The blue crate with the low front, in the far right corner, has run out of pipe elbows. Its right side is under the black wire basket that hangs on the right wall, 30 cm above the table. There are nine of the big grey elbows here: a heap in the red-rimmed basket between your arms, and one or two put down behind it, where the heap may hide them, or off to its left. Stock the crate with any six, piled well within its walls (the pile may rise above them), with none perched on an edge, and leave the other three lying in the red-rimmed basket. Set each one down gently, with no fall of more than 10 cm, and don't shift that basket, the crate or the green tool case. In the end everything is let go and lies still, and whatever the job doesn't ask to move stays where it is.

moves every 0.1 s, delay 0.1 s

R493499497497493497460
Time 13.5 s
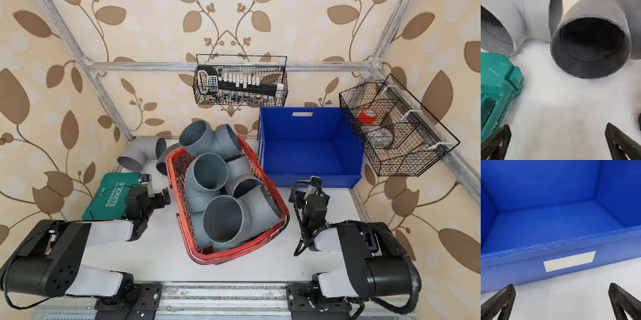C551 R567674351521533592598499478095 L404678356490548587599497514095

R487498494493486494460
R481496491491480492460
R478498489489476492480
R475495488489473491489
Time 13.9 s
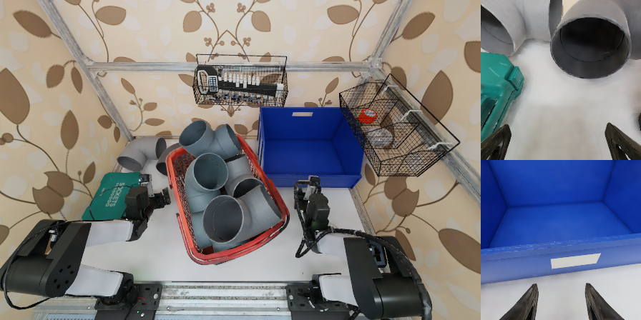C551 R564671349512536593599494489043 L404678356490548587599497514095

R474490488490471490500
R473479489494470490500
R473474490496470490500
R473473488496469489500
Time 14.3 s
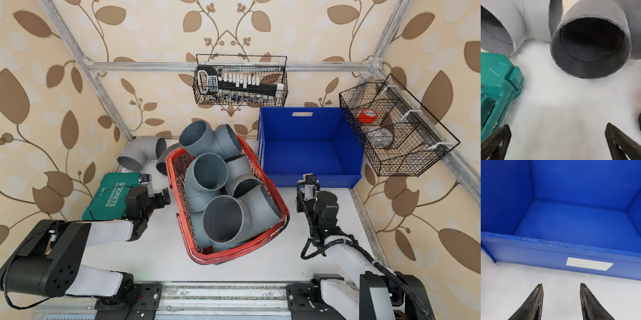C551 R559665346493540591598485514038 L404678356490548587599497514095

R474473487496469489500
R474471485496469489500
R474471483496469489500
R473471481496469489500
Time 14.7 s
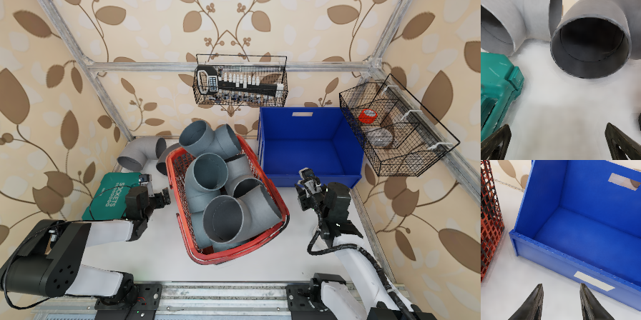C551 R554654344474543587589475539038 L404678356490548587599497514095

R474470479496469489500
R474470477496469490500
R474470476497469490500
R474473476496469490500
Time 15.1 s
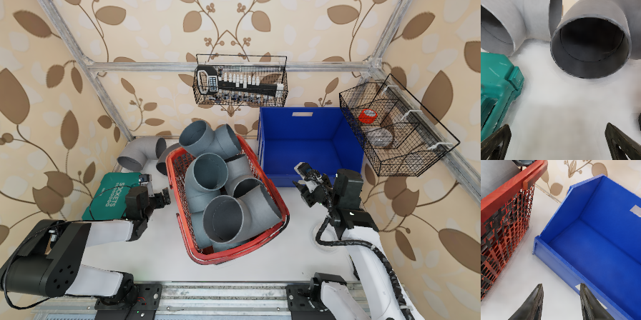C551 R549641342458547578572465560038 L404678356490548587599497514095

R475475476496469490500
R475477476496469490500
R475477475496469491500
R474480475496470491500
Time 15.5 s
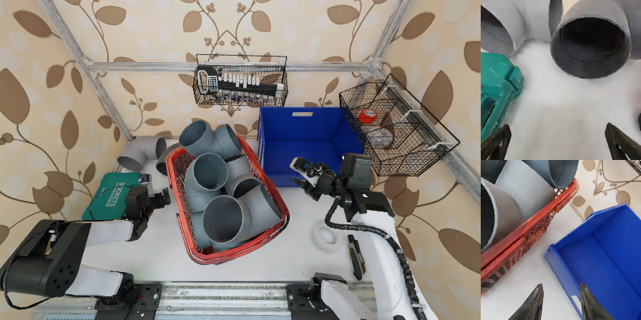C551 R544629339445553564548458577038 L404678356490548587599497514095

R474483476495470491500
R472486476496469491500
R473487478496470491500
R472489481497470491500
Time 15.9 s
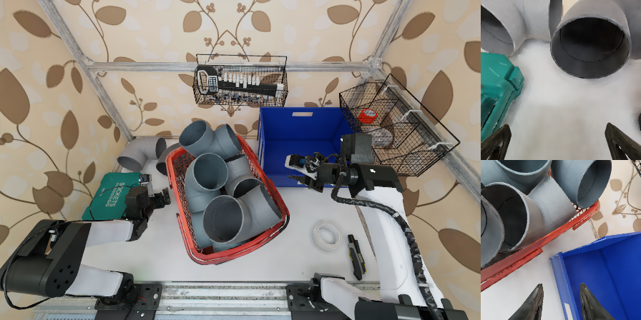C551 R539621337437560548521453586038 L404678356490548587599497514095

R470489483498470491500
R473495484498475493500
R477501484497481495500
R483505484497487497500
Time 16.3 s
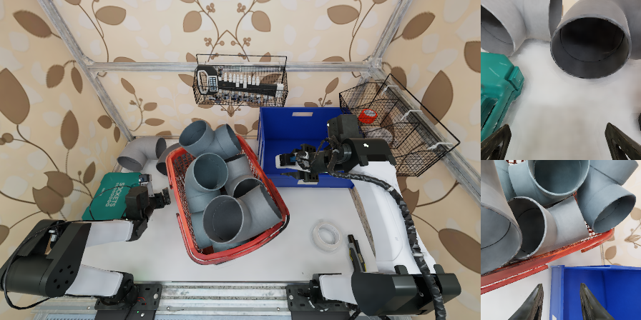C551 R531617337432566532493451587038 L404678356490548587599497514095

R487504488497490498500
R488502491498492498500
R489502493498492498500
R488502493498493498500
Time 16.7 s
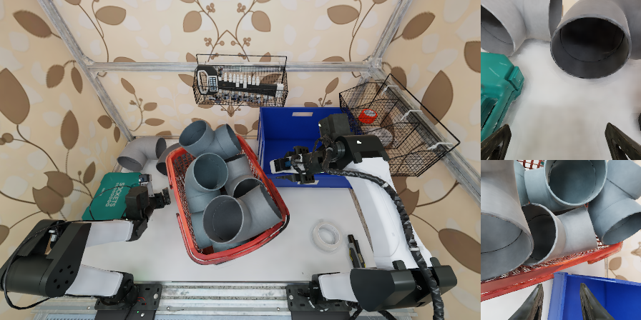C551 R527617335431568526484451585038 L404678356490548587599497513095

R490502494497494498500
R492502494497495499500
R495501495497497499500
R497502495497498500500
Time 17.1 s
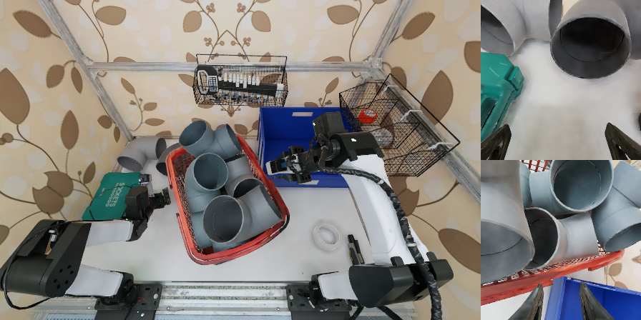C551 R524617335431569523479450584038 L404678356490548587599497513095

R497501495496498500500
R497501495496498500500
R497501495496498500500
R497502495497498500500
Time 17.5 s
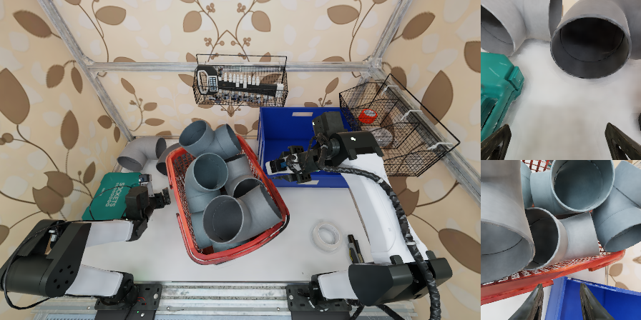C551 R524618335432569522478451584038 L404678356490548587599497513095

R498501495
R499500497
hold
hold
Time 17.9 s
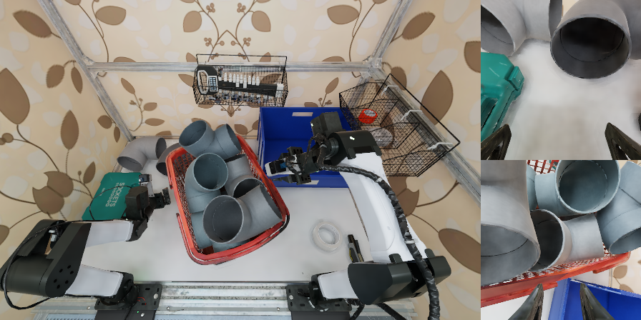C551 R524618333432570520477453585038 L404678356490548587599497513095

hold
hold
R491502491502495501500
R484505481503490502500
R476513478502486502500
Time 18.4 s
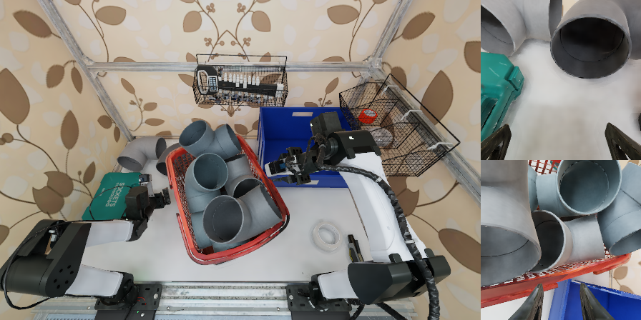C551 R523619332431570518475453585038 L404678356490548587599497513095

R473517480502485502500
R474516488502489502500
R477516493501493502500
R482513495501497502500
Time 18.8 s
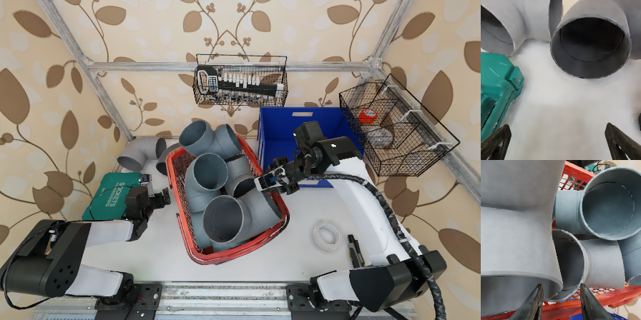C551 R514624327429570507462454580038 L404678356490548587599497513095

R486511496500499501500
R492505498
R497501499
R500500500501503501463
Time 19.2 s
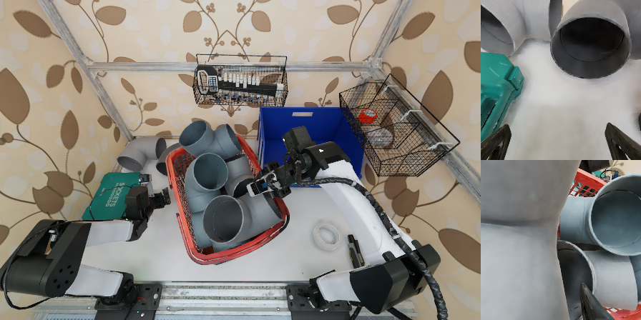C551 R509628326429570504459454579038 L404678356490548587599497513095

R501500499501503501463
R501500499501502500484
R501502505503502500491
R501502506502502499491
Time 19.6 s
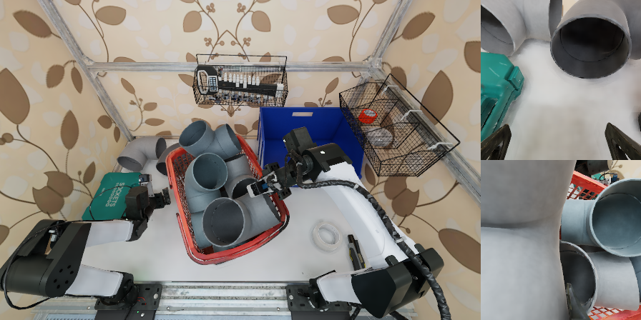C551 R509627324428569503460455580011 L404678356490548587599497513095

R501502506502502499491
R502492504500503500491
R504481502498504501491
R510466504495510502491
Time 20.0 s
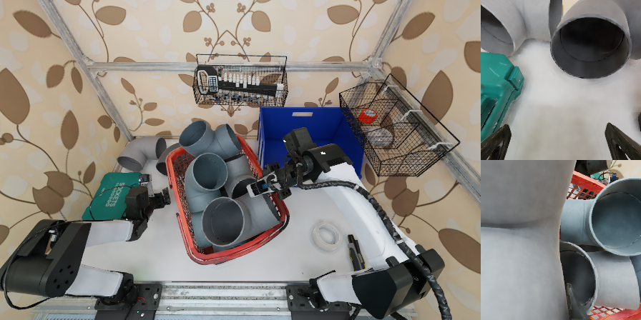C551 R509627324428569504461455581011 L404678356490548587599497513095

R514452505493515504491
R521446507491520507491
R527448505490524508491
R529455503488525508491
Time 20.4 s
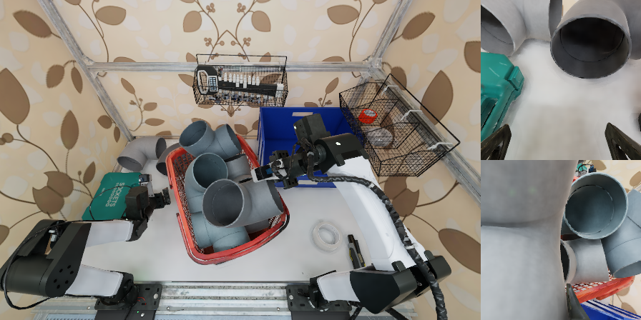C551 R515615330429569517474453584010 L404678356490548587599497513095

R529460502488525509491
R530465502489525509491
R530470503490525508491
R518478498492517507491
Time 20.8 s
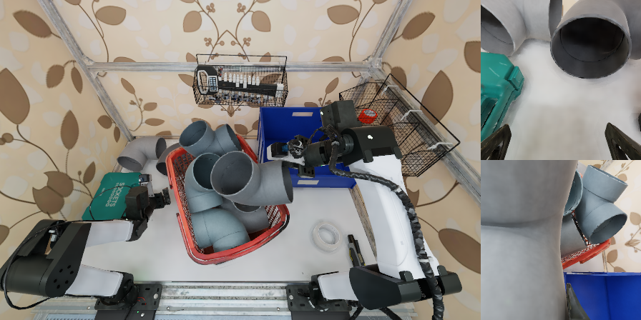C551 R526606334434567533501456590010 L404678356490548587599497513095

R516482498493515506491
R516485498494514506491
R517485499495515506491
R512485498497511506491
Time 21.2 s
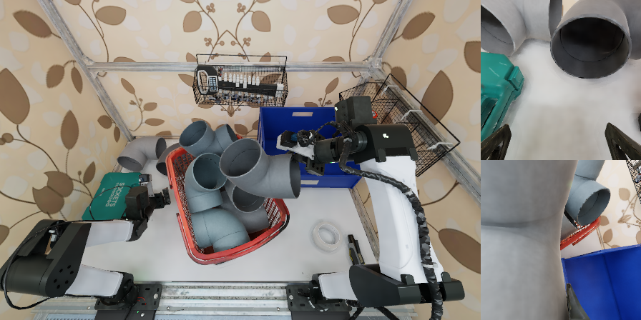C551 R534604336441569541517461590010 L404678356490548587599497513095

R508486497497509506491
R505486496498507506491
R506486496499507505491
R505487496499506505491
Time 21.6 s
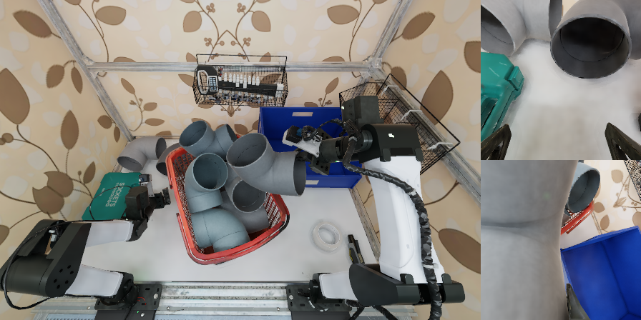C551 R538604338446571545527464589010 L404678356490548587599497513095

R504487496500506505491
R504486496500505505491
R504486497500505505491
R502486496501504505491
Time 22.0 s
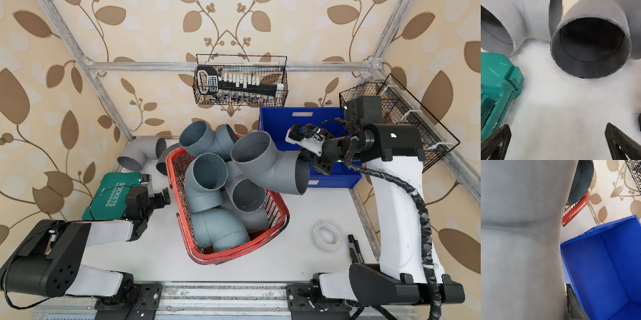C551 R541605338450573547533466588010 L404678356490548587599497513095

R499485495501502506491
R496485494502501506491
R495485494502500506491
R495484494502499506491
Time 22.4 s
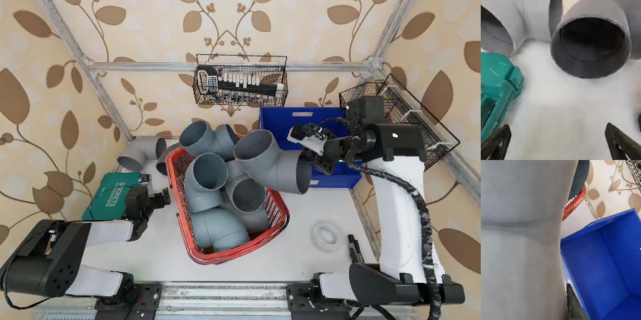C551 R543605339452573548536467587010 L404678356490548587599497513095

R494484494503499506491
R494485494503498506491
R493488494502498505491
R494490494502498504491
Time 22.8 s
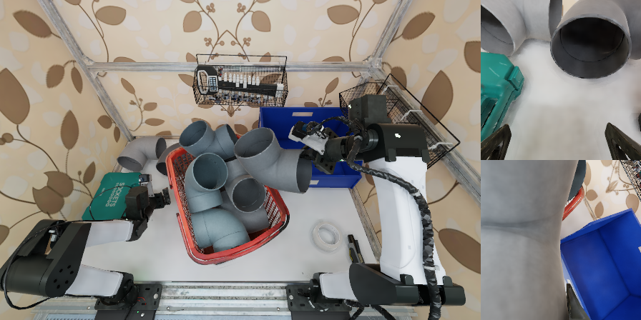C551 R543604339451572549538467586010 L404678356490548587599497513095

R496492495501498503491
R497496496
hold
R500503500
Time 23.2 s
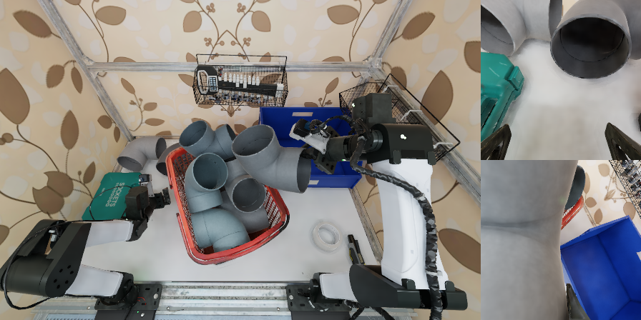C551 R541601337448569550538466586010 L404678356490548587599497513095

R501503501
R501503501
R501503501
R501503501
R501503501
R501503501
R501503501
R501503501
R512506511499508499491
R523509520499516500491
R533511528499524500491
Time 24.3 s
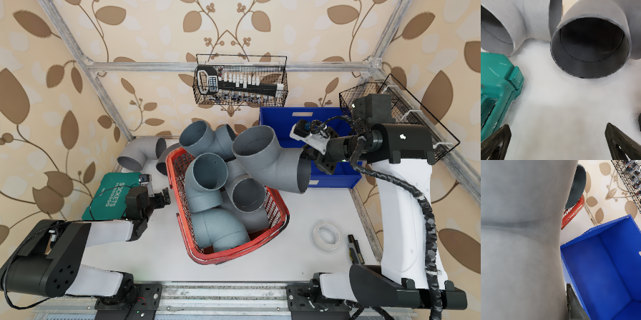C551 R542602338448570549539468586010 L404678356490548587599497513095

R539510533500528499491
R540508533501530499491
R541508532502531499491
R541511531502532498491
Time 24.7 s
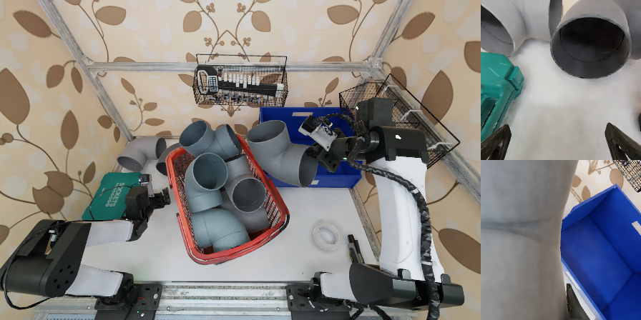C551 R552608345461573556559473576010 L404678356490548587599497513095

R542512530503532498491
R541510530505533497491
R541507531506533496491
R540505532508534495491
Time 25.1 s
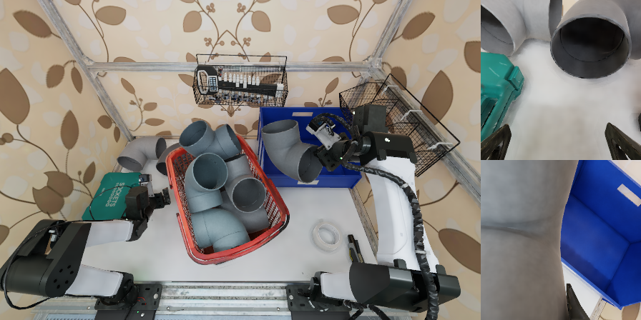C551 R561617350477576560577477559010 L404678356490548587599497513095

R538504533510534495491
R536507534511534495491
R533507535512534495491
R528504537514534495491
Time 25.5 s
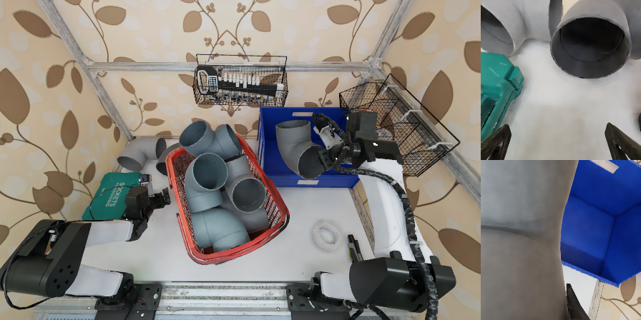C551 R570625355497578563590475535010 L404678356490548587599497513095

R526503540516534495491
R525505542517535495491
R524506542519535496491
R524504542521535497491
